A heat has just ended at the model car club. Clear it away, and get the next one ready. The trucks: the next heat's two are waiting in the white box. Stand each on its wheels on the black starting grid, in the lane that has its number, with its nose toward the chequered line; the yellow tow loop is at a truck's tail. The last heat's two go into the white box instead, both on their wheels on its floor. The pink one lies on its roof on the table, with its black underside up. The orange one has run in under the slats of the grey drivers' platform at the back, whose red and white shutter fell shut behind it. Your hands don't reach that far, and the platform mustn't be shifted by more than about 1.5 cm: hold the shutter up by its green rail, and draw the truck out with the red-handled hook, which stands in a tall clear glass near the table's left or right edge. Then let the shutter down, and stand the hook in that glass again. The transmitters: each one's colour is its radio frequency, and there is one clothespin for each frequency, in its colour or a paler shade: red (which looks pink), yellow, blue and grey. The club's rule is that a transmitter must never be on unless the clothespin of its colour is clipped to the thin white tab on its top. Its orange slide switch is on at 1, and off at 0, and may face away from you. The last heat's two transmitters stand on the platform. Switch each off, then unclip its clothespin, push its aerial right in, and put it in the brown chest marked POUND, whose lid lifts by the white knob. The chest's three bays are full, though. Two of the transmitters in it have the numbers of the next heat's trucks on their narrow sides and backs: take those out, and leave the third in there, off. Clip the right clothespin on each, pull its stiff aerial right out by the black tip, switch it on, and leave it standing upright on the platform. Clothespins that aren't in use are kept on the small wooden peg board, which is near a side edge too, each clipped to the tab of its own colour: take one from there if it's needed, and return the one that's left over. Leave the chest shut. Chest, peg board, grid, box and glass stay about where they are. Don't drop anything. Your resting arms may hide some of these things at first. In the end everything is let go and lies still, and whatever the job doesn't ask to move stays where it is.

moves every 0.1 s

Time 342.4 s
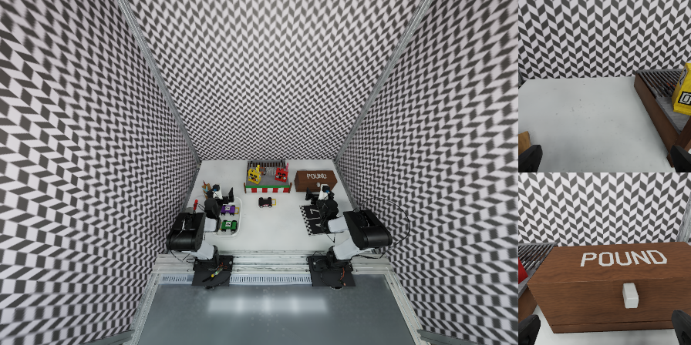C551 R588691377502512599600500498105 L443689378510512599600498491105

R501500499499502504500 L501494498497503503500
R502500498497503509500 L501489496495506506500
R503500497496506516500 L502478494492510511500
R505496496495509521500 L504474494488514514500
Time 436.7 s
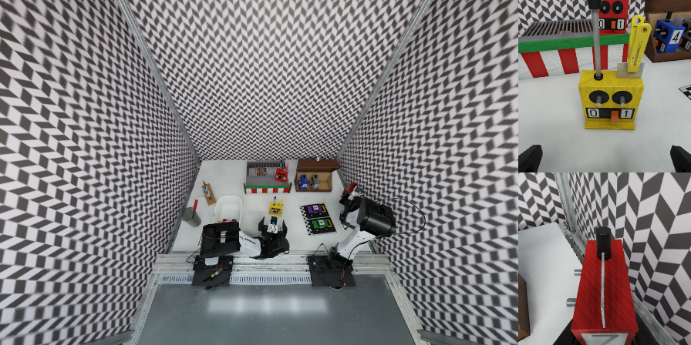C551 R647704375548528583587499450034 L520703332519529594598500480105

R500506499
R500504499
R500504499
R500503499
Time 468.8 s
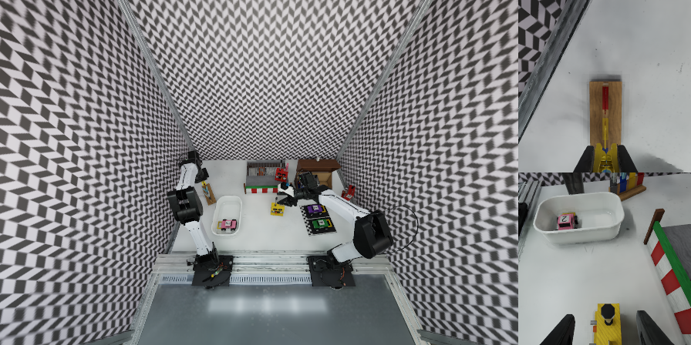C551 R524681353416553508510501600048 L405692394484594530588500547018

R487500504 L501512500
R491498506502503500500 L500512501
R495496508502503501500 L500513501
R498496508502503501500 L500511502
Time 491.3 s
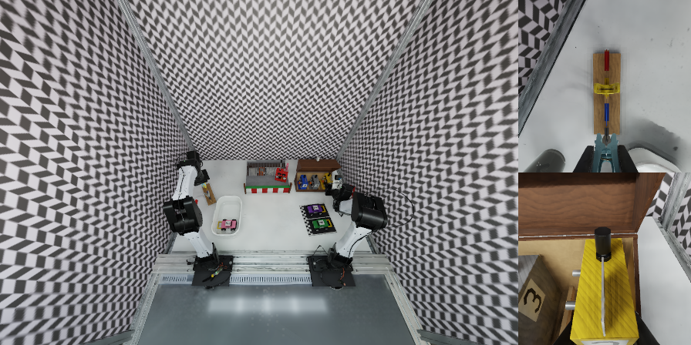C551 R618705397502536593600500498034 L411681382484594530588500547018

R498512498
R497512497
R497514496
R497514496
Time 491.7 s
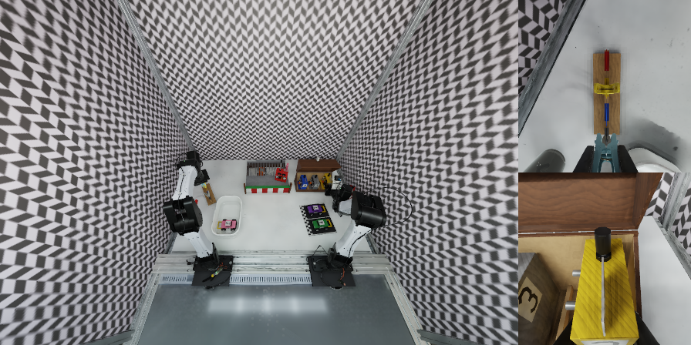C551 R618707397502535594600499498034 L411681382484594530588500547018

R497514496
R497513496
R497511495
R497509495
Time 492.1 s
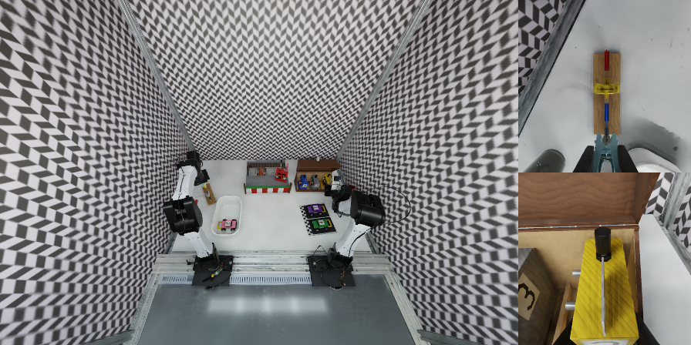C551 R618708397502535594600499498034 L411681382484594530588500547018

R497508495
R497509496
R497507497
R498503499
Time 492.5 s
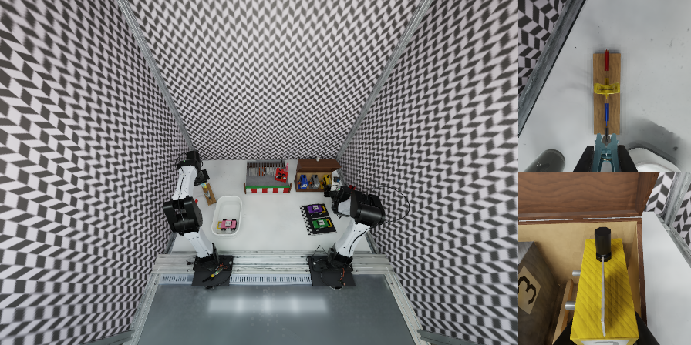C551 R618710397502535594600499498034 L411681382484594530588500547018

R499503499
R500503499
R500503499
R500503499
R500503499
R500503499
R500503499
R500503499
R500503499
R500503499
R500503499499500501519
R500502499499500501519
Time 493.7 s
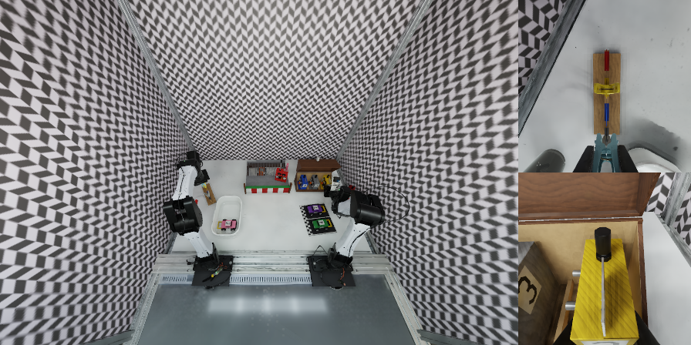C551 R618710397502535594600499498043 L411681382484594530588500547018

R500502499499500501518
R500502499
R500502499
R500502499
R500495485
R499489472
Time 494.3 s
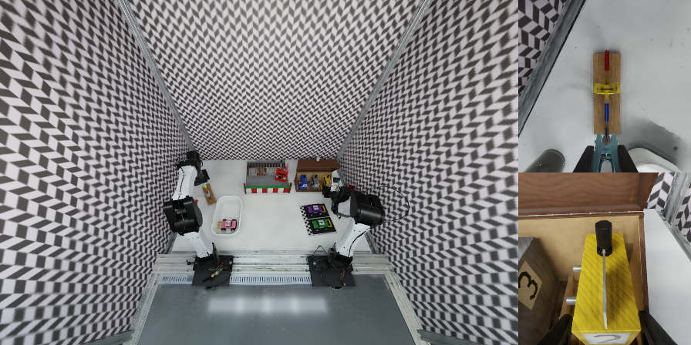C551 R617711394501537593600501498052 L411681382484594530588500547018

R499486473
R499472474503500499500
R496468474504499498500
R494476475502499498500
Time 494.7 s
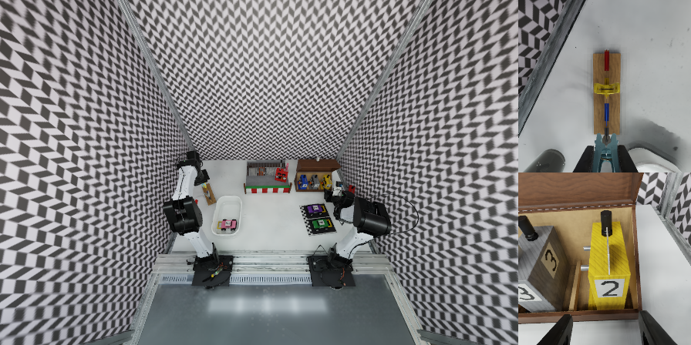C551 R616706385502537593600502498052 L411681382484594530588500547018

R486476477502498498500
R478478479502498499500
R475480478
R470479480502500499500
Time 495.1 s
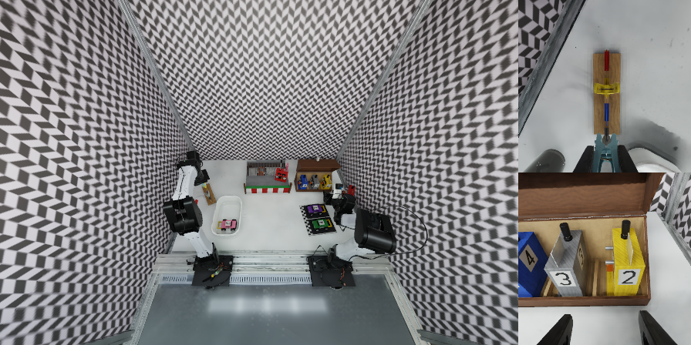C551 R609699378499534594600501501052 L411681382484594530588500547018

R469480482502501499500
R469484482502503500500
R469492490502504500500
R468500499502505500500
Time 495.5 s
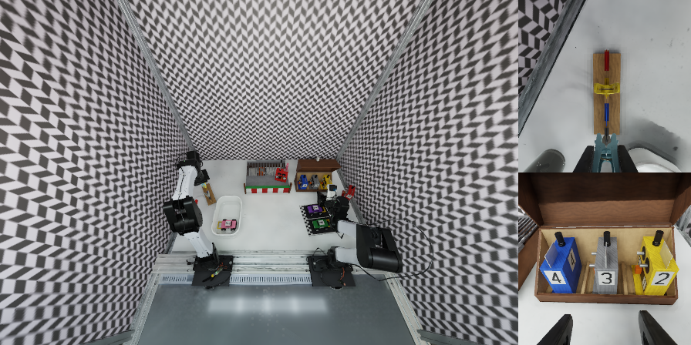C551 R596695373495532595600501505052 L411681382484594530588500547018

R471505504502505500500
R477508513503506500500
R483508519505507500500
R485505524507507500500
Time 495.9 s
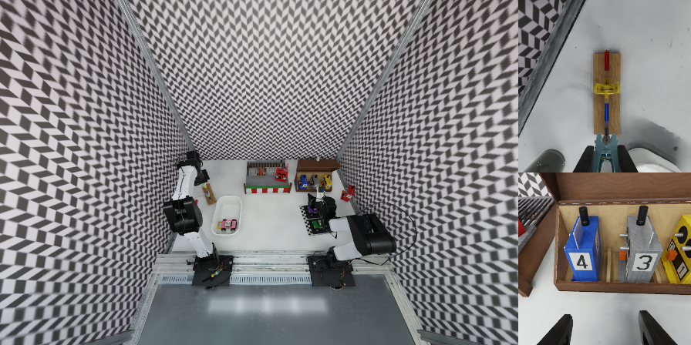C551 R585705375495538592600501505052 L411681382484594530588500547018

R491492523510506500500
R493481525513506501500
R494480524513505501500
R492486523510504501500
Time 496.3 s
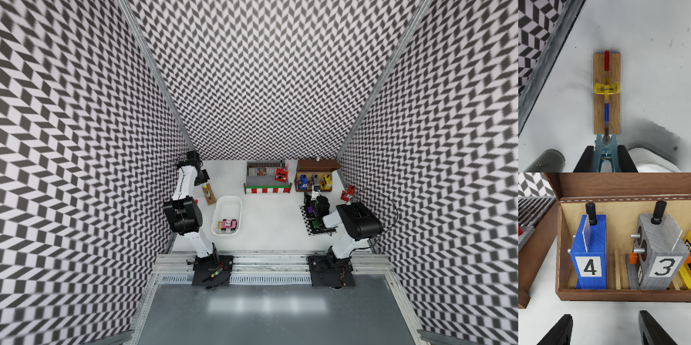C551 R581707380497534594600500503052 L411681382484594530588500547018

R493489519508503500500
R495488516508503500500
R495488514507503501500
R495489514507503501500
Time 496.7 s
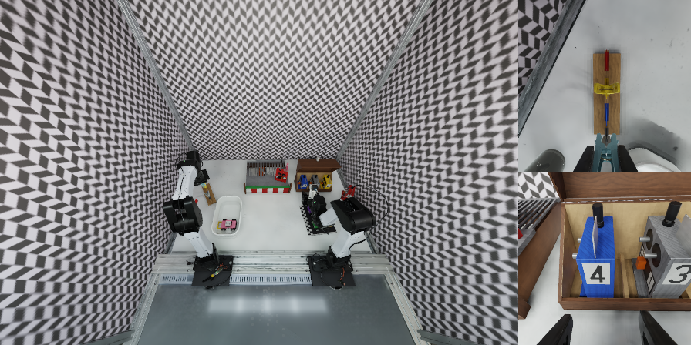C551 R579709383498532595600500502052 L411681382484594530588500547018

R495490513506503501500
R496491513506503500500
R497491512505502500500
R498489510505502500500
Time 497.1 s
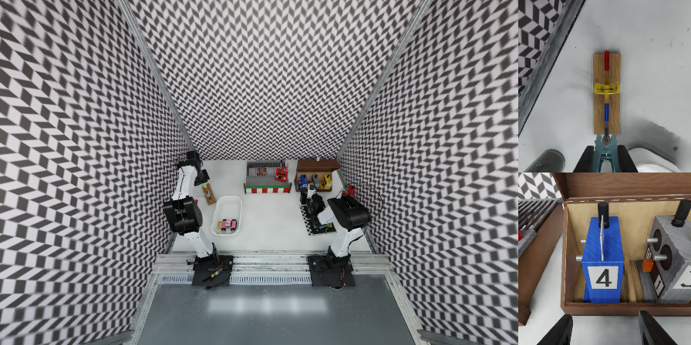C551 R577710385498532595600500502052 L411681382484594530588500547018

R499488508505502500500
R500488507505502500500
R500489507505502500500
R500489507505502500500
